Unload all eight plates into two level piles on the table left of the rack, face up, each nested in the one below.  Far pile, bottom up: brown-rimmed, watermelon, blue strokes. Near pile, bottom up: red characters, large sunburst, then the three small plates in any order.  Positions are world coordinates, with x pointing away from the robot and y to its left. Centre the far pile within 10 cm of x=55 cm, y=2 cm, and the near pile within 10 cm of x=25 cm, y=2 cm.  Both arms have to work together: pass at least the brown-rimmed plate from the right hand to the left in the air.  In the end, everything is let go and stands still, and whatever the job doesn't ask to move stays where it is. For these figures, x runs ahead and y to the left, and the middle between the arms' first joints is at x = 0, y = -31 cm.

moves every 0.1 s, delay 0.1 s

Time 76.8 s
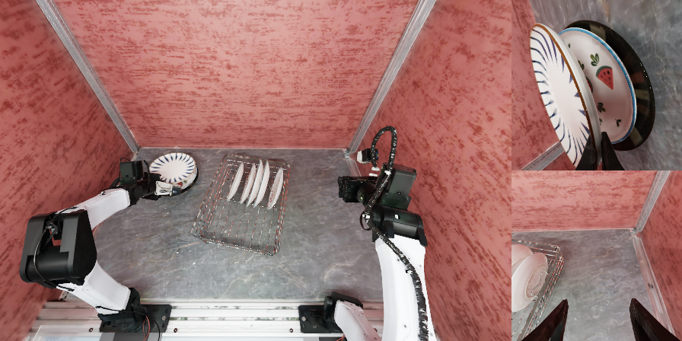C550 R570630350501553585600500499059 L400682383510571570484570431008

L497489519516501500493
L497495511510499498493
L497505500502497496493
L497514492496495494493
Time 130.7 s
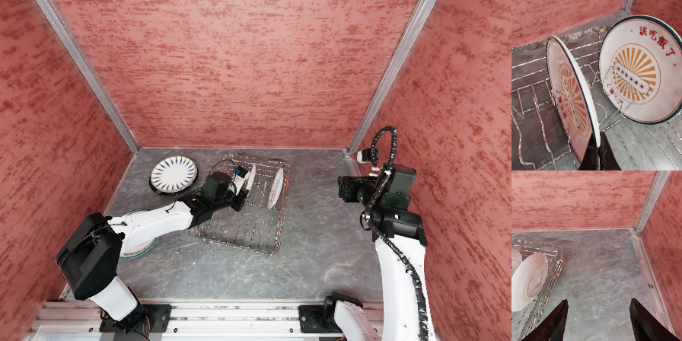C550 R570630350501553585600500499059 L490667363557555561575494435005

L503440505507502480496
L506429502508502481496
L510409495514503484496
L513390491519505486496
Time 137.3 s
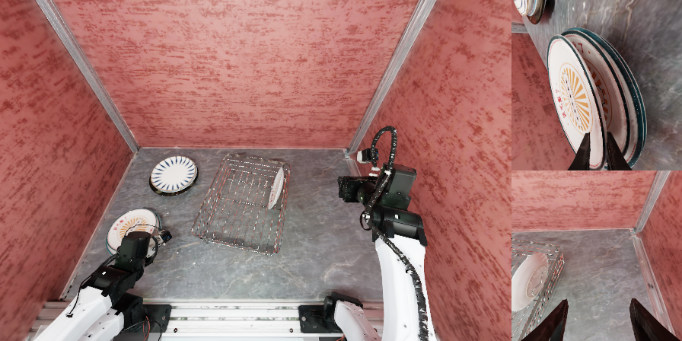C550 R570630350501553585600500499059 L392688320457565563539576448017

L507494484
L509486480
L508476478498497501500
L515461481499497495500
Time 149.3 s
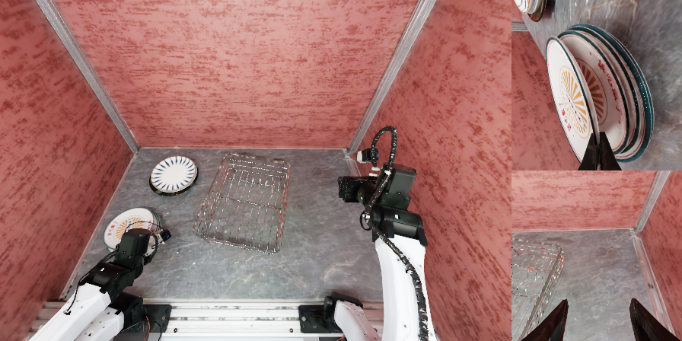C550 R570630350501553585600500499059 L391685320455565561537576446005

L500504498
L500504498
L500504498
L500504498
L500504498
L500504497
L499504497
L499504497
L499504497
L500504498
L500504498
L500504498
L500504497
L500504497
L499504497
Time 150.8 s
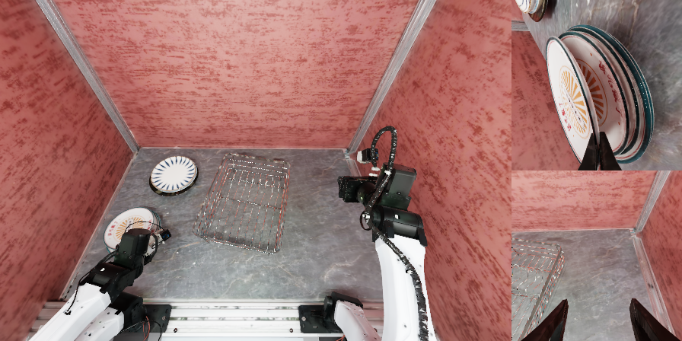C550 R570630350501553585600500499059 L391686320455565561538576447005

L498504497
L498504497
L498504497
L499504497
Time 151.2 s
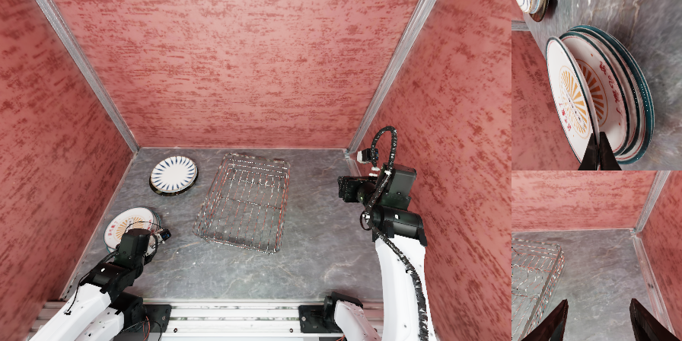C550 R570630350501553585600500499059 L391686320455565561538576447005

L499504497
L499504497
L499505495498499500514
L498506494497499500512
L498506494497499500509
L498505494
L499504492
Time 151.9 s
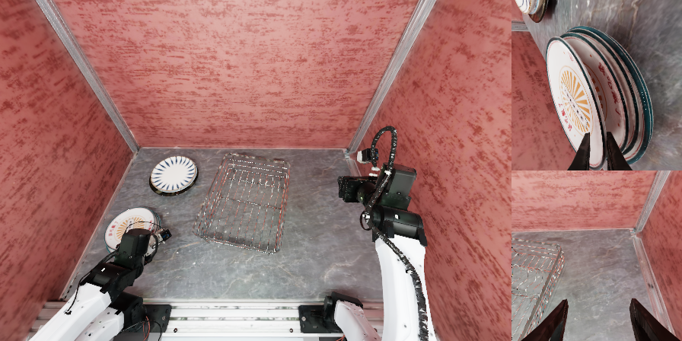C550 R570630350501553585600500499059 L391686321456565561538576447017

L500503490
L503501486
L504498482498498501500
L505490478498497502500
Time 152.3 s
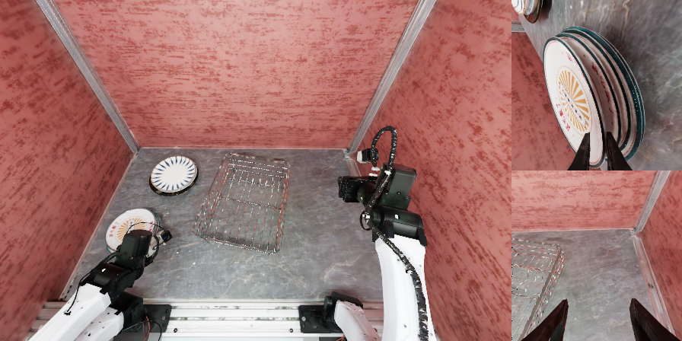C550 R570630350501553585600500499059 L392687319457567561539575446017

L503481477499495503500
L500466477501496504500
L495460475500496506500
L490450477500500507500
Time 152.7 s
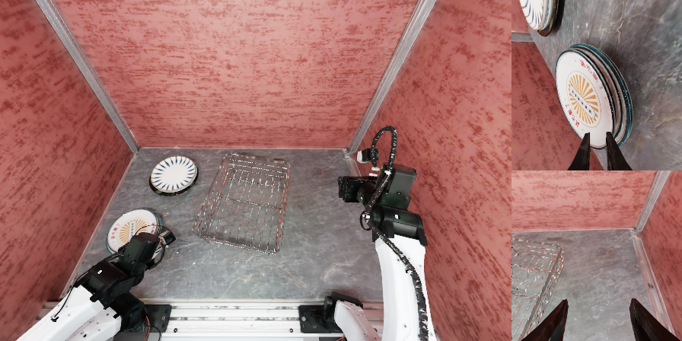C550 R570630350501553585600500499059 L399679316461566565538575446017

L486444480499504509500
L485441484500507510500
L487442488500510512500
L489456490499510512500
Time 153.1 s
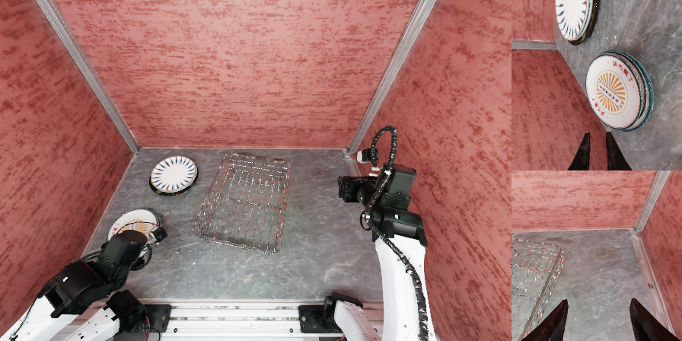C550 R570630350501553585600500499059 L400658315466561572536579450017

L490469492498508511500
L492487491496505509500
L494498492495503507500
L495504492495502505500
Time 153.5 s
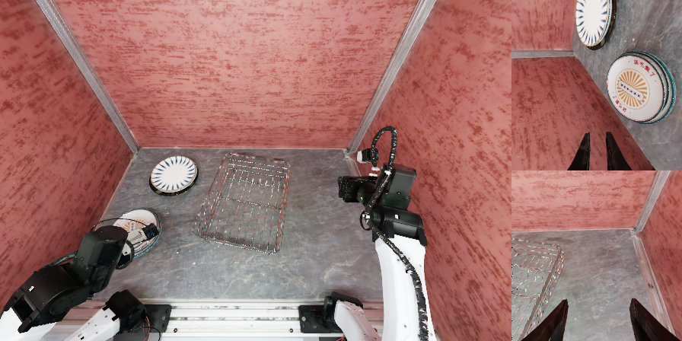C550 R570630350501553585600500499059 L399647314468556577527583451017

L495505492495501505500
L495505493495501504500
L495505493496500503500
L496505493496500503500
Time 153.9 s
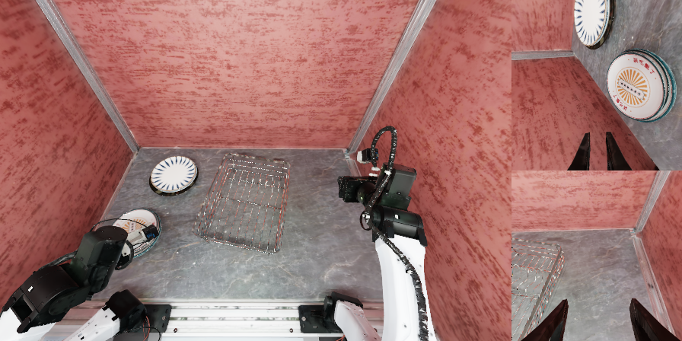C550 R570630350501553585600500499059 L399647314468556576525583450017

L496505493496500503500
L496505493496500503500
L495504493497499502500
L495504494497499502500
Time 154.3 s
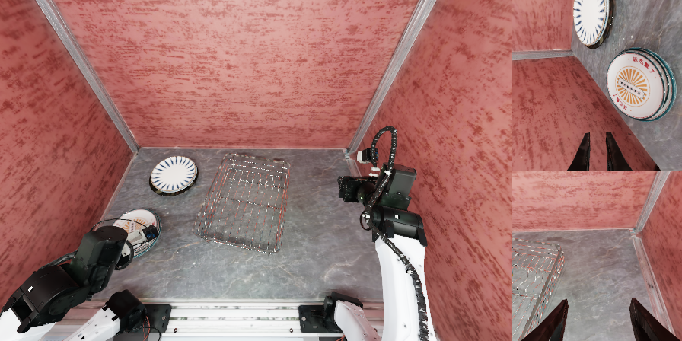C550 R570630350501553585600500499059 L399647314467556576525583449017

L495504494497499502500
L495504494497500502500
L496504494497500502500
L496504494497500502500
L497504494497500502500
L497504494497500502500
L497504494497500502500
L496504494497500502500
L496504494497500502500
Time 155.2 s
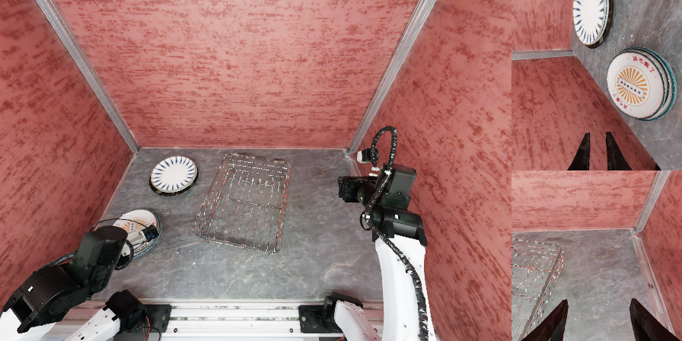C550 R570630350501553585600500499059 L398647314467556576524583449017

L496503494497500502500
L497503495
L497503495
L498503495
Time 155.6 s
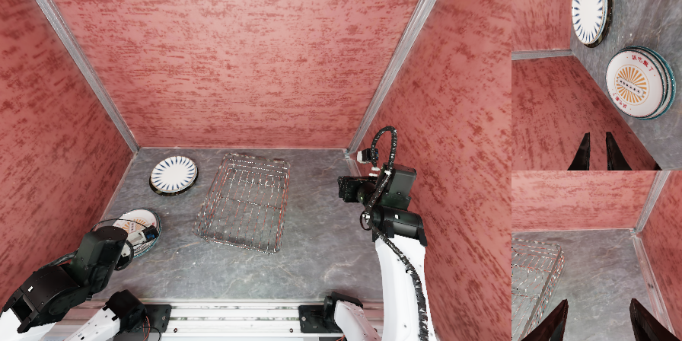C550 R570630350501553585600500499059 L398647314467557575524582449017

L498503495
L497503495
L497502495
L497502495
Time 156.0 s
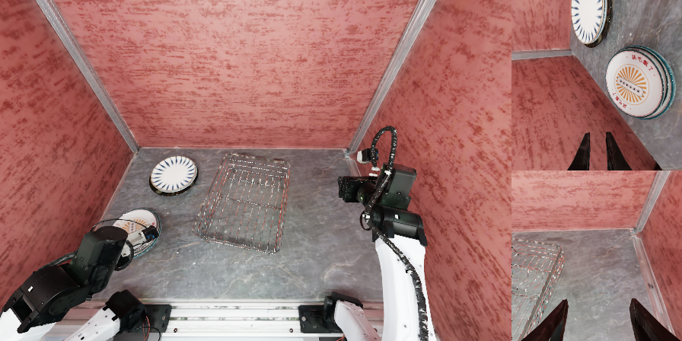C550 R570630350501553585600500499059 L398647314467557575524582448017

L498502496
L497502496
L498502496
L498502496
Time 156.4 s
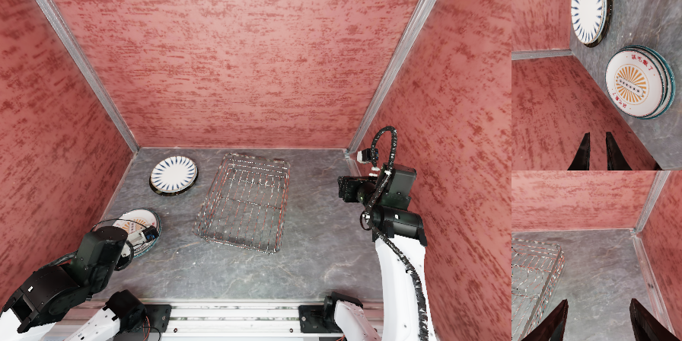C550 R570630350501553585600500499059 L398647314467557575524582448017

L498502496
L498502496
L498502496
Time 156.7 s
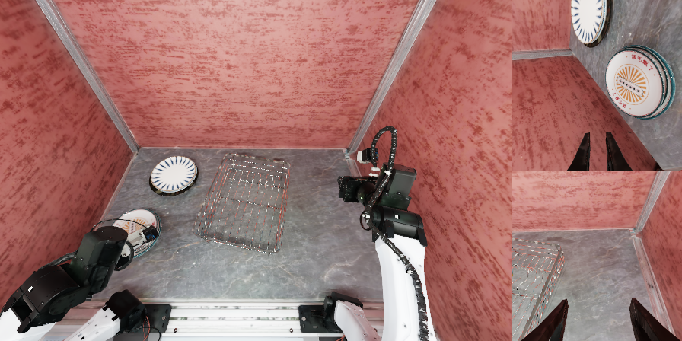C550 R570630350501553585600500499059 L398647314467557575524582448017

done
